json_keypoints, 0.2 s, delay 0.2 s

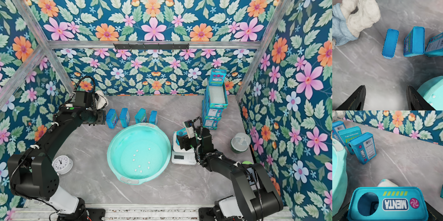R 364 -162 119, 78 42 -47, 48 -88 0, 80. L 419 276 188, 55 -1 -83, -3 -100 -1, 59. Camera -112 -61 905, 63 -1 -78, -1 -100 0
{"right": {"points": [270.2, -212.4, 175.2, 339.7, -118.0, 119.1, 387.4, -205.7, 119.4]}, "left": {"points": [353.4, 278.1, 287.8, 418.1, 237.0, 187.4, 420.8, 315.8, 187.8]}}

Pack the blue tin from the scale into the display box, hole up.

{"right": {"points": [284.9, -199.5, 242.6, 368.2, -118.7, 188.4, 400.7, -202.1, 187.9]}, "left": {"points": [372.5, 222.6, 288.9, 436.2, 179.8, 188.5, 440.4, 259.3, 188.8]}}
